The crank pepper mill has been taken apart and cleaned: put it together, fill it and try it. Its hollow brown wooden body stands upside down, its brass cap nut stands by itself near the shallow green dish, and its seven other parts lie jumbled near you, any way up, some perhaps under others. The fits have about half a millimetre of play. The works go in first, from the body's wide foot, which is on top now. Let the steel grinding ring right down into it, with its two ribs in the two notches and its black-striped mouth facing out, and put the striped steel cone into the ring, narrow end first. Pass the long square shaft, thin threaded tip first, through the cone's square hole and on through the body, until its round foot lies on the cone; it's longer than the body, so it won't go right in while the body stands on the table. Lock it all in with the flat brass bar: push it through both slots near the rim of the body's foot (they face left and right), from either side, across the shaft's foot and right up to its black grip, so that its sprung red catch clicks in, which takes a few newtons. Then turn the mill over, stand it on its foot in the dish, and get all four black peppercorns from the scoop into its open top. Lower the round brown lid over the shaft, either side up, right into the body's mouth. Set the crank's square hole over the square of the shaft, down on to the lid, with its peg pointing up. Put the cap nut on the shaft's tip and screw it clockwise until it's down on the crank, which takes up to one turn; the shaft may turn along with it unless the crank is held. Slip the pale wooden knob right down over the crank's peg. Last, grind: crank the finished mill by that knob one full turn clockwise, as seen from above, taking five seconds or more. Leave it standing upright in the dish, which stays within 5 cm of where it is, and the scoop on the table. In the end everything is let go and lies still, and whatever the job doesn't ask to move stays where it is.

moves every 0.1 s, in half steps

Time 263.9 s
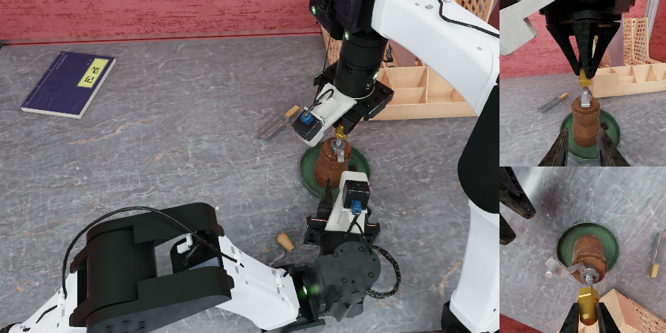C556 R536639365500600497433502574017 L537645341511499599599505490028

R502508508 L506490532
R500508506 L510490533
R498508506 L517490525500506498500
R496510504 L519488521500506496500
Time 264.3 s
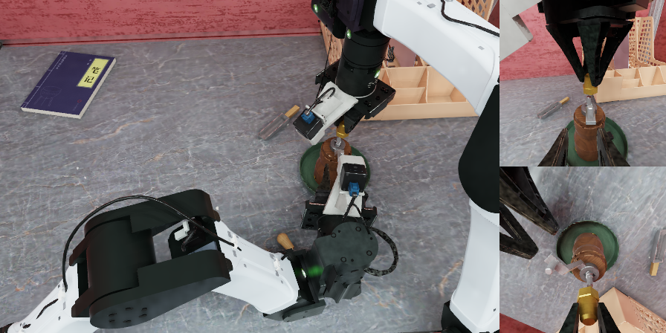C556 R537639366499600498433501575017 L537644347510499600599506490028

R498510504 L515492515500506498500
R498510504 L511496515500506498500
R498510504 L511498513
R498510504 L513496517
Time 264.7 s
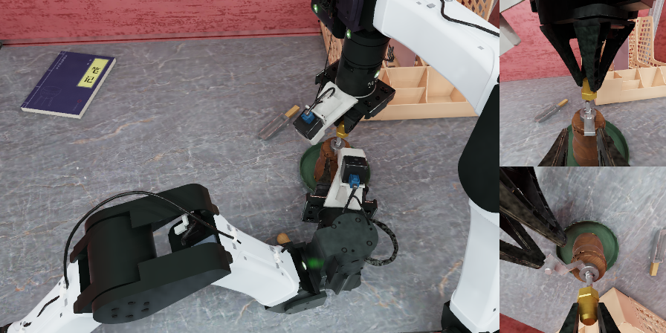C556 R537639366499600497433502574017 L537644350511500599599506489028

R498508504 L513494517
R498506502 L513494515
L512494509
L510496502
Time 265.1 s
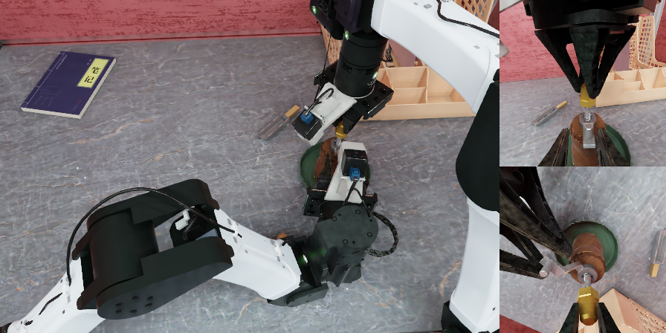C556 R536640366499600497433502574017 L538644352511500599599506489028

L508496500
L508494498
L508494498
L508494498
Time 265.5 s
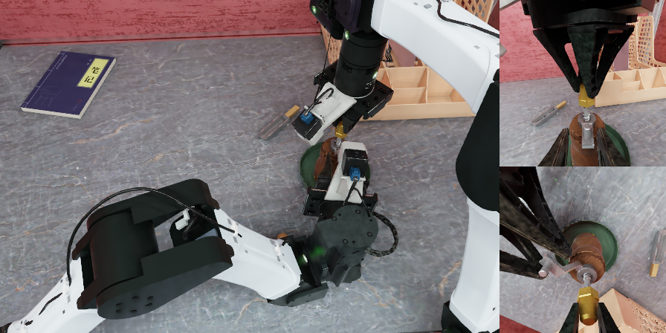C556 R536640366499600497433502574017 L538644352512500599599506488028

L508494498
L506496500
L504498500
hold
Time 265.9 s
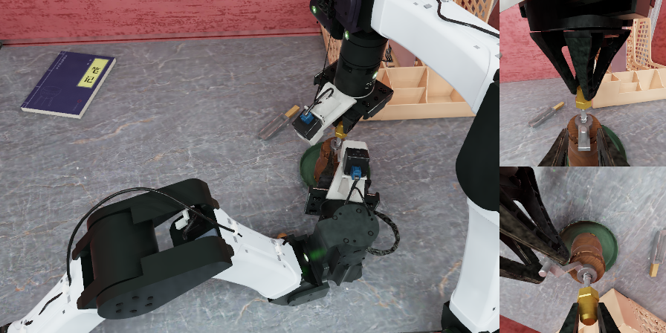C556 R536640366499600497433502574017 L539643352513499599599505487028

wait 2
R498504498
R496506498
R498510500
R500510500
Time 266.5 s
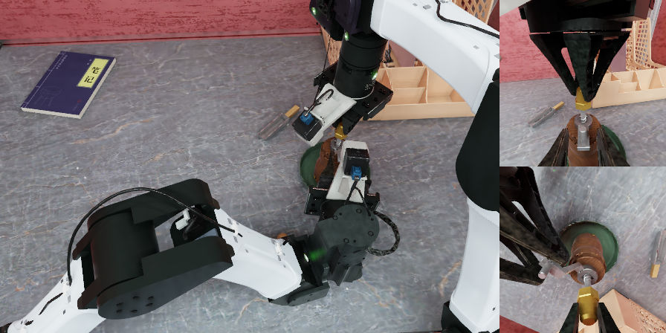C556 R536641366500600497433502574017 L539644352513499599599505487028

R500512500
R498514500
R498514502
R498514502
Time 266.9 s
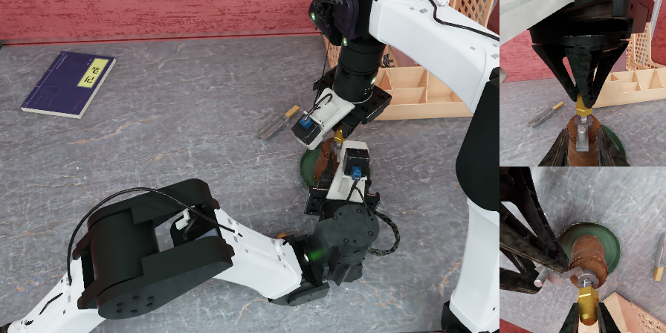C556 R536643366500600496433502574017 L539644352513499599599505487028

R498510502
R498506502
hold
hold
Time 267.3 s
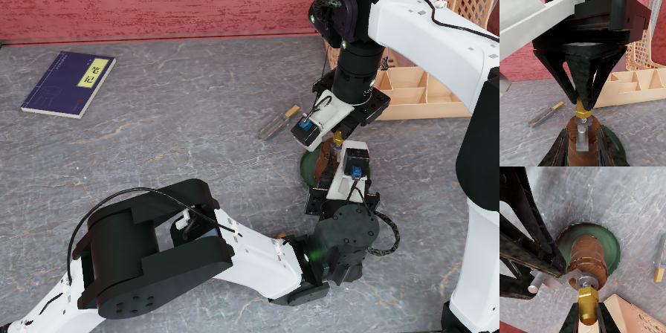C556 R536644366500600497433502574017 L539644352513499599599505487028

hold
R502502502
R506504502
R506508502
R504508502
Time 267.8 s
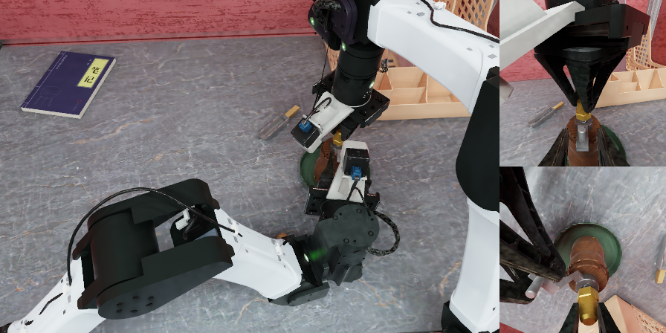C556 R536645366500600496433502574017 L539644352513499599599505487028

R502506502
R502504502
R502504502
hold
hold
hold
R502502502
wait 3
R502502502502500500507
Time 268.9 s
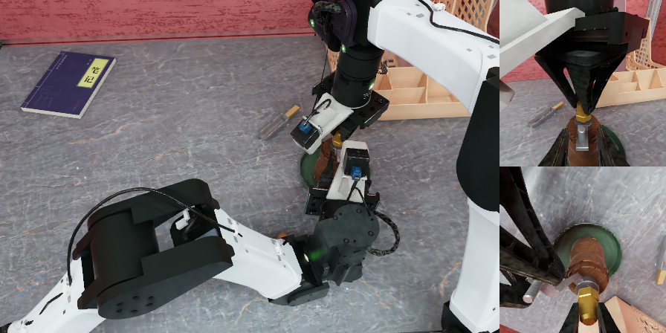C556 R536646366499600497433502574017 L539644352513499599599505487028

hold
R502504502502532500500
R502504502500564500500
R502504502500592500500
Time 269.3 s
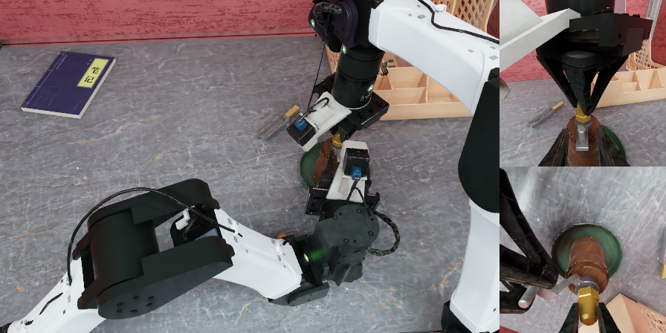C556 R536646366499600498445501583017 L539644352513499599599505487028

R502504502500606500500
R502502502500614498500
R502502502500618500500
R502502502500620500500
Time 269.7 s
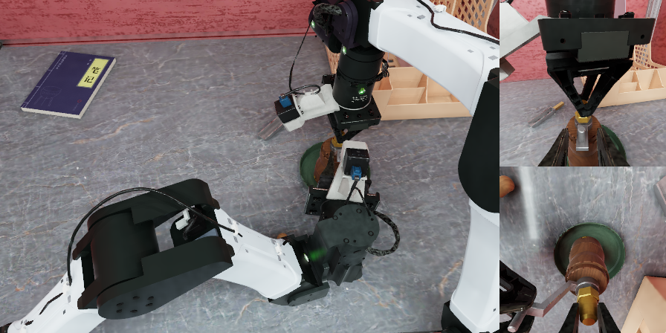C556 R536646367499600498493501600017 L539644352513499599599505487028

R502502504500620500500
R502500504500620498500
R500500504500620498500
R500500504500620498500
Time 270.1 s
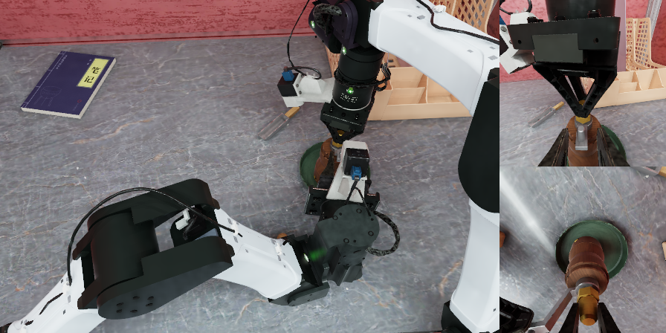C556 R537646367499600499547501588017 L539644352513499599599505487028

R502500504500620498500
R502500504502620498500
R502500506502620498500
R502500506502622498500
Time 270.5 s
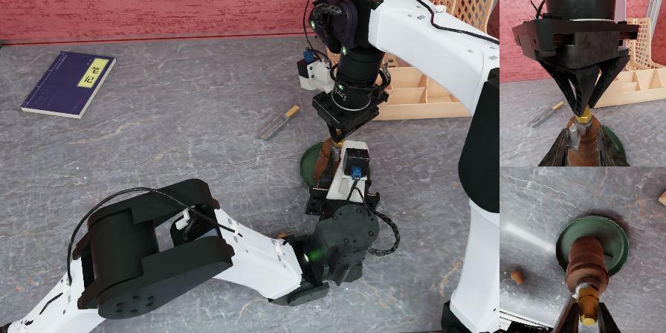C556 R537646367500600500587500550017 L539644352513499599599505487028

R502502506502622498500
R502502506502622498500
R502502506502620498500
R504502506502620498500
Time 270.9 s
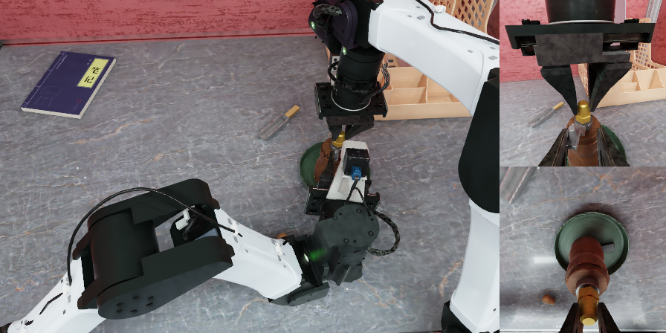C556 R538646367500600500600500496017 L539643352513499599599505487028

R504500506502620496500
R504500506502620496500
R504500506502620498500
R504500506502620498500
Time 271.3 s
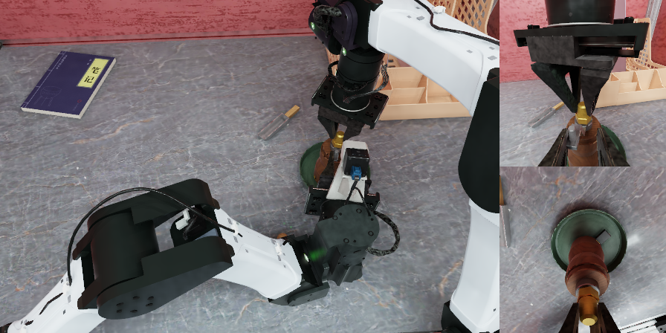C556 R538647366501600500582499443017 L539643352513499599599505487028

R504498506502620496500
R504498506500620496500
R506498504500620496500
R506498504500620496500
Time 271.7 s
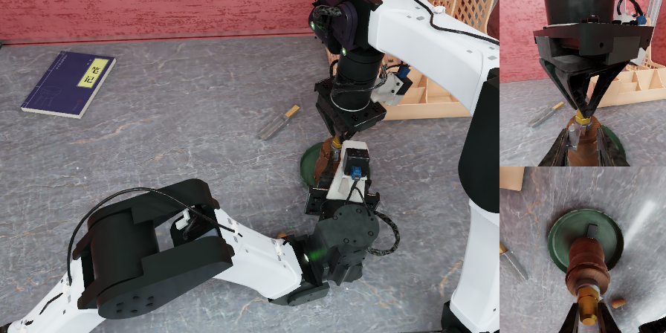C556 R538647366501600499540498408017 L539643352513499599599505487028

R506498504500622496500
R506498504500590496500
R506498504500558496500
R506498504500530496500
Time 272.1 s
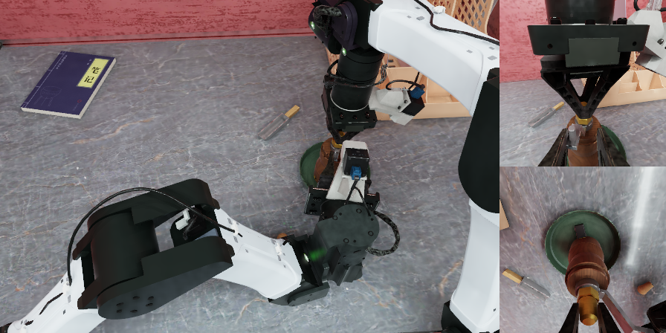C556 R538647366501600498501498400017 L539643352513499599599505487028

R506498504500518496500
R506498502500510496500
R506498502500508496500
R506498504
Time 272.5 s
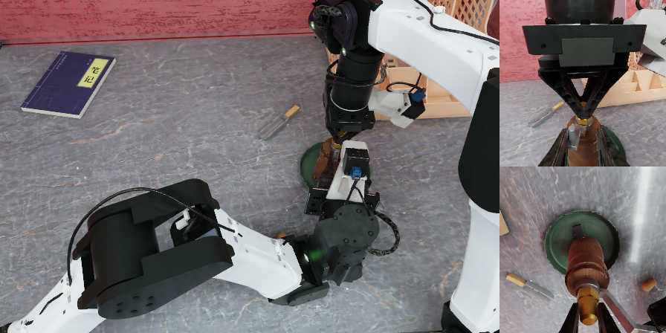C556 R538647366501600498496498400017 L539643352513499599599505487028

R506498502
R506498502
R506498502
R506498502
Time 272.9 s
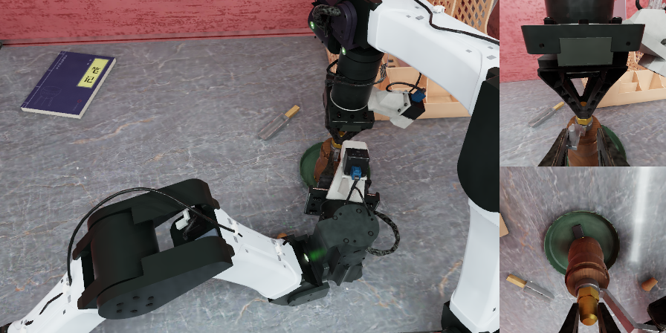C556 R538647366502600497495498400017 L539643352513499599599505487028

R506498502
R504498502
R504498502
R504498502
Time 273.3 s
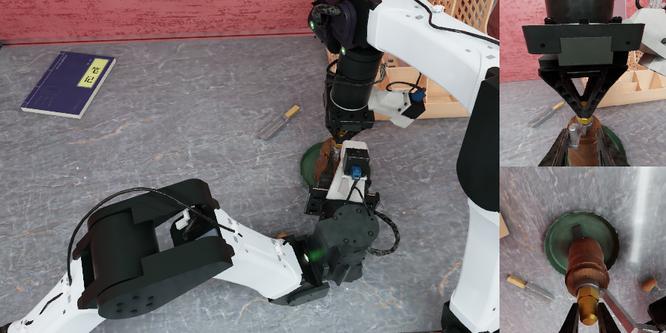C556 R538647366502600498495498400017 L539643352513499599599505487028

R504498502
hold
hold
R500500500502500500514
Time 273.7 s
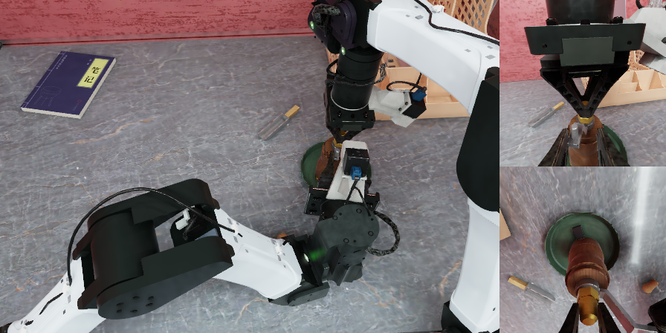C556 R538647366504600498495498400019 L539643352513499599599505487028

R498500500500500500512
R496498500500500502507
R494496498
R494496498500456504500
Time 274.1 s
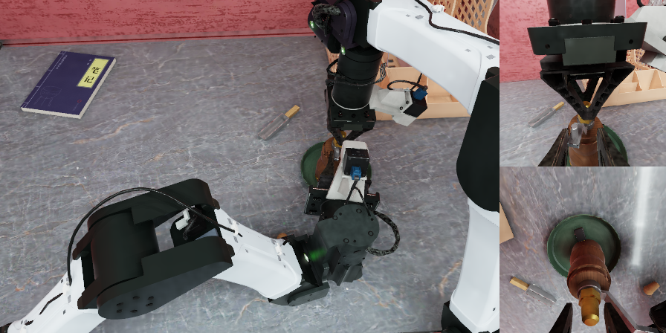C556 R539647366505600499496499400029 L539643352513499599599505487028

R494496498498412504500
R494496498498374504500
R494496498498356504500
R494498498498346504500
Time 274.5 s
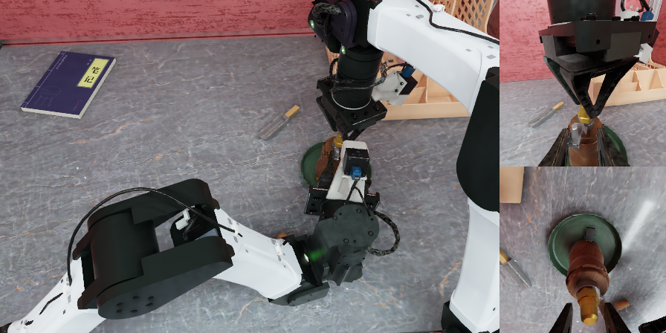C556 R539646367505600500548497412029 L539643352513499599599505487028

R494498498498342504500
R494498498498338504500
R492498500498338504500
R492498500500336504500
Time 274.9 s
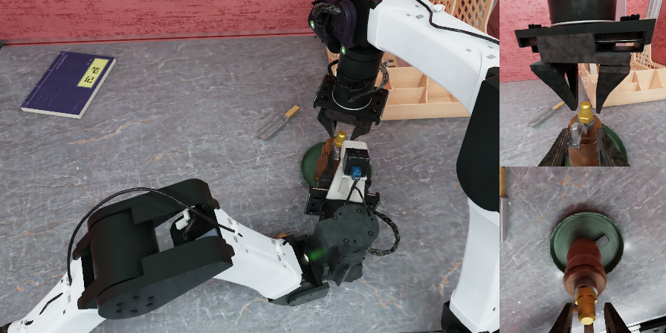C556 R539646367504600500595497470029 L539643352513499599599505487028

R492498502500336506500
R492498502500336506500
R492498502500336506500
R492498502500336506500
